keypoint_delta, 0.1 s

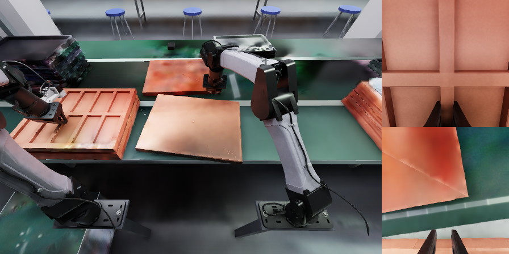R 107 496 615, 8 92 39, 99 -2 -15, 20. L -511 461 397, 1 97 25, 100 0 -2, 15. Camera 551, -1 79 62, 100 1 0

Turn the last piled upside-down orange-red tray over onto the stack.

R500498500503499499494500501 L499500502484500499514500498
